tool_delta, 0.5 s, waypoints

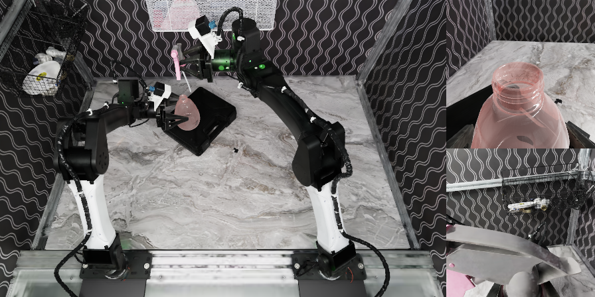R -123 493 560, -100 4 5, 6 8 100, 31. L -149 713 574, 98 15 12, 13 -1 -99, 78. Camera 852, -2 86 51, 100 2 0

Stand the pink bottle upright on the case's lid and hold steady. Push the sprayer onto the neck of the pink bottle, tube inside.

R491504522504503495488 L500501501500499501488
